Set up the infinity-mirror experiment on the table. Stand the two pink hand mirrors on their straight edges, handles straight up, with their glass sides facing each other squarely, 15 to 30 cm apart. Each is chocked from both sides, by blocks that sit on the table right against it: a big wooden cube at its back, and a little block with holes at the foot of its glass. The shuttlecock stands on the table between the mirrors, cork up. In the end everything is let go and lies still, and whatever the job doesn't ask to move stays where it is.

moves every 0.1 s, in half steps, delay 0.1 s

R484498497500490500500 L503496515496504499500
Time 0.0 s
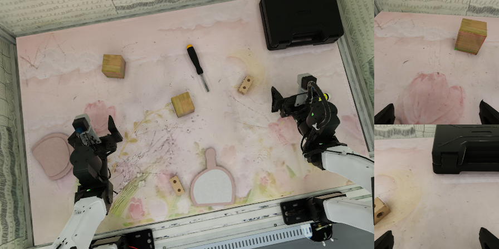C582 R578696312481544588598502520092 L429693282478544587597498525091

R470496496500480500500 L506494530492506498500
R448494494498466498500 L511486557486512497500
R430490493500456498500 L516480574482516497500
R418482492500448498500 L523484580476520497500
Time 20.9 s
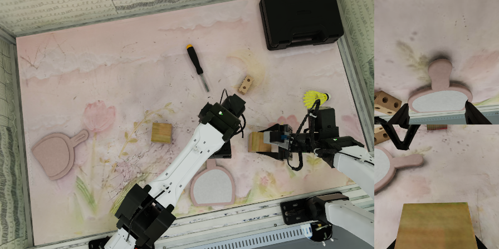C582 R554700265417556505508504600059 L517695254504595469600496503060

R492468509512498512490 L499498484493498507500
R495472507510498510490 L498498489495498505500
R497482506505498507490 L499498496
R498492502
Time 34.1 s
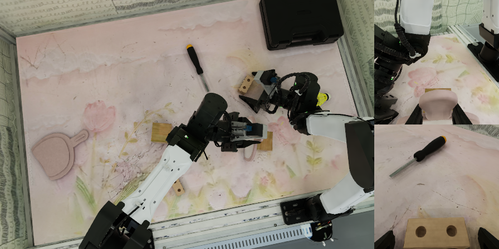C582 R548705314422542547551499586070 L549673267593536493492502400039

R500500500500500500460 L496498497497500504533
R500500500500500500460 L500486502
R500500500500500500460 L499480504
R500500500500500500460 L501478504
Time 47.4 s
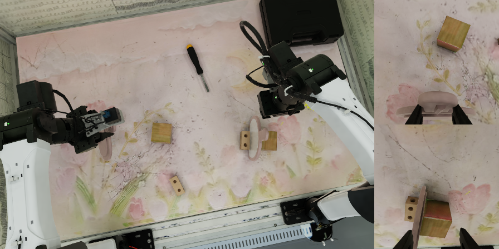C582 R560679288501600494600500510050 L449668272551585515529500404032

R560498540518556501500 L594410490516514450490
R561500540519556498500 L596412488516514450490
R565502541519554496500 L594412488516512450490
R568504540520554494500 L594414488514512450490
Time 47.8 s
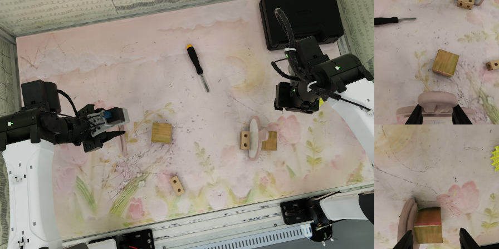C582 R571678291500600500598500481050 L460662273568572517524500403032

R571506542520554492500 L594418486514512450490
R572506540520556492500 L594428486512512449490
R574508541520556490500 L594432488510512449490
R574510539521556488500 L594438490509512451490
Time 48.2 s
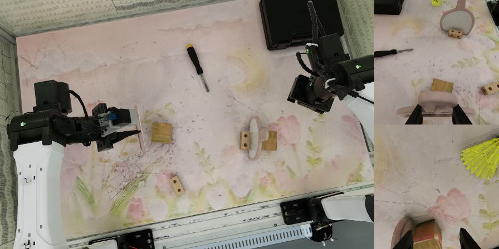C582 R581679295503600505589500455050 L472656272582556516518501402032

R574510537521556488500 L593444491509514453490
R574512537521556486500 L587462490506516458490
R577512535519556483500 L583474492505516464490
R575514535519556483500 L569494493505518476490
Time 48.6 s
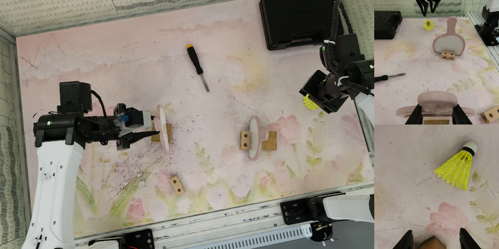C582 R592681298510599509573499432050 L484656272591541510511501401032

R575516533518556481500 L558512495501520486490
R572522528516552481500 L543522498499520494490
R565524525512548482500 L533530498498518500490
R557526523509542483500 L525520497502516502490
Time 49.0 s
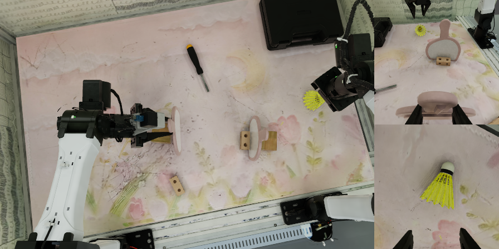C582 R601682301518598512554500416050 L491663272592539502502499400032

R541524520507530485500 L519500496506512501490
R535526517505524487500 L515498495503510505490
R532526514503520486500 L513500494501508504490
R534526513501520486500 L511506494499508506490
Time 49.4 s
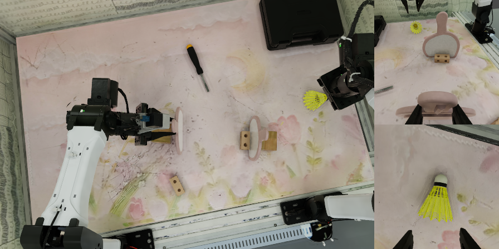C582 R606683302523596512542501409050 L492666272591541499498502400032

R532526512500520488500 L511506494499508506490
R532526512500518488500 L511506494498508508490
R530524512500518488500 L512504492498510508490
R530522512503518486500 L512502492497510506490
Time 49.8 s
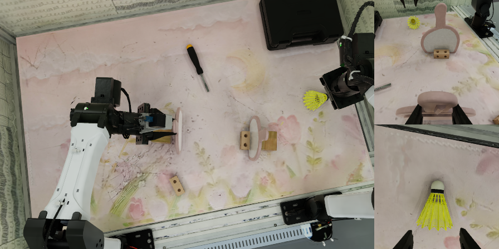C582 R608684302526596510535501406050 L492669273590544497495503400032

R526520511500514488500 L512496492497508504490
R522518510500510490500 L510492490495506503490
R520518510500506490500 L510486490
R519518510500504492500 L510484490
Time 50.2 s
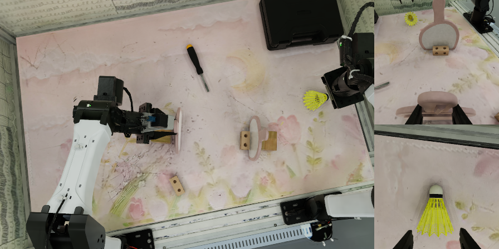C582 R609685302528596510531501405050 L492671273589546496493503400032

R517516509500504492500 L510484492
R517516509500504492500 L512484490
R513514507500502492500 L510488492
R507510503 L505494493
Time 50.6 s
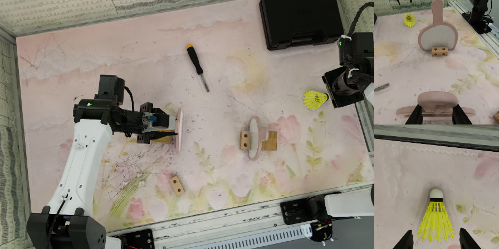C582 R611686303530595509530500405050 L493670272589546494492503400032

R504504501 L501496496
hold
hold
hold
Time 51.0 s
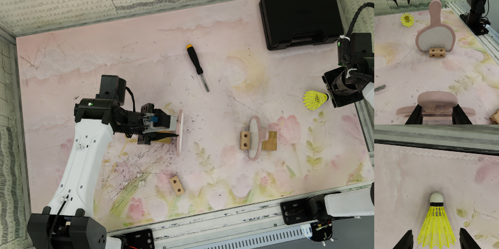C582 R611687304532594510530500405050 L493669271588546493492501400032

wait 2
R504526511 L483510503
R510550522 L469520502
R512568523 L465522501
R515566517 L465516501
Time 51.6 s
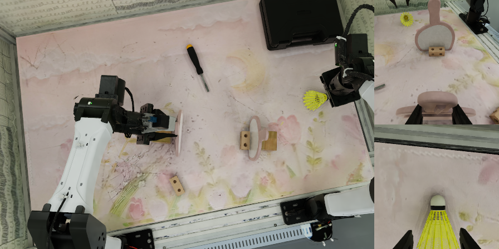C582 R613695305532594507529497404050 L490672272589546493492501400032

R511550514 L474508499
R510536514506498501500 L484504497
R508528514506498501500 L491506496
R507526507 L493508497
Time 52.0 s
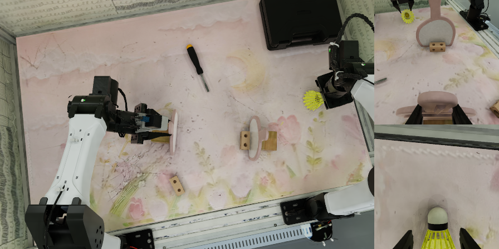C582 R614702305532594507528498404050 L488672272589546493491502400032

R505522505 L493508497
R504518503 L493508497
R503516505 L493510497
R504516503 L493510497
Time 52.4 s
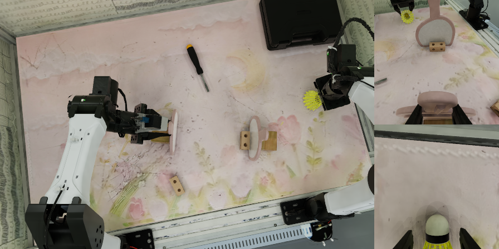C582 R614705305532594508528499404050 L488672272589546493490503401032

R506518503 L493512497
R504512503 L493510497
R503506505 L493510497
R501502504 L493510497
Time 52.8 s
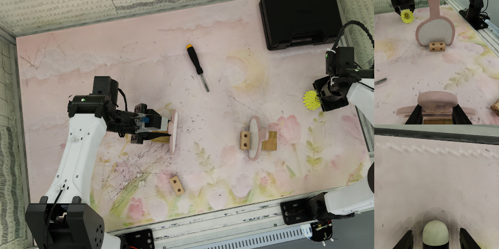C582 R615707305532594508528499404050 L488673272589546493490503401032

L493510497
L494510497
L497508495
L499506496
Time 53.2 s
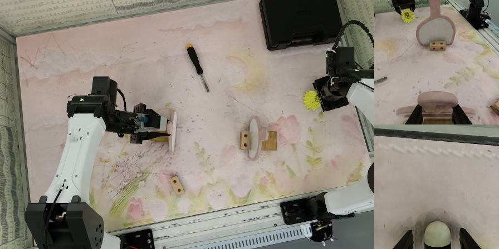C582 R615707305532594509528499404050 L488673272589546493491502400032

L498504498
hold
hold
hold
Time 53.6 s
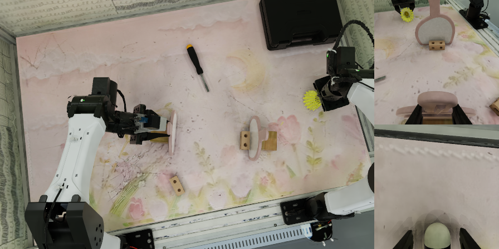C582 R615707305532594509529499404050 L488674272589546493491502400032

R498500500500500502495 L500502498500500500540
R498500500500500500495 L500502498500500500540
R500500500500500500494 L500502498500500500533
R500500500500500500494
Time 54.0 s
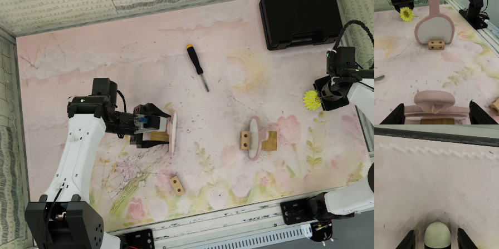C582 R615707305532594509529499404044 L487674271589546492491501400071

R500500500500500500494
R500500500500500500494
R500500500500500500494
R500500500500500500494
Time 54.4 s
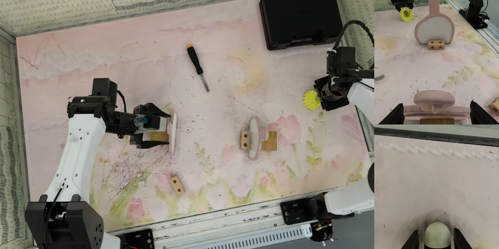C582 R615707305532594509529499404036 L487674271589546492491501400071

R500500500500500500494
R500500500500500500494
R500500500500500500494
R500500500500500500495
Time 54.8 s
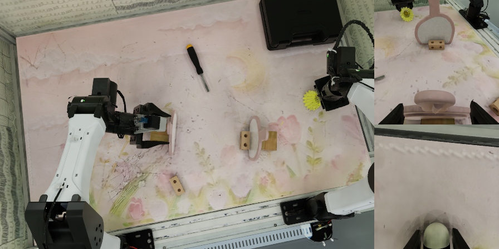C582 R615707305532594509529499404033 L487674271589546493491501400071

R498500500500500500507
R498486500 L482488501
R498472500 L461478503
R496460491500492500500 L453474501500496512500
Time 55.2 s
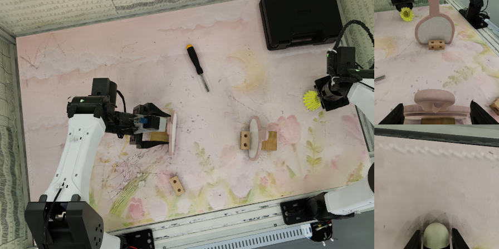C582 R615707305532594509529499404033 L486673272589546493491502400071

R490448486502482500500 L456476498500492522500
R483440474504472501500 L467482479497490534500
R475438463504464501500 L468472474500488543500
R469448451502462500500 L472472464499484549500
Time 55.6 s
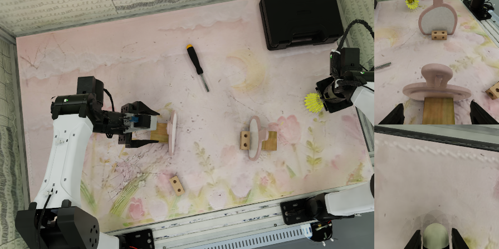C582 R614702301531594512538499407033 L479671271582557498495503400071

R463460448502460498500 L473482462498480553500
R461468448502460498500 L482496456494478554500
R463470448502460498500 L486502455494478554500
R464472452504460501500 L490506455494476552500
